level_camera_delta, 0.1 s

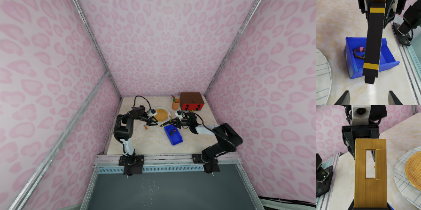R 111 724 404, -98 15 13, 18 44 88, 23. L -15 745 411, 90 39 -18, -1 -41 -91, 42. Camera 887, 0 77 64, 100 1 0

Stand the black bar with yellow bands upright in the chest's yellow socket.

R533503519486517480489 L462504507501481507501
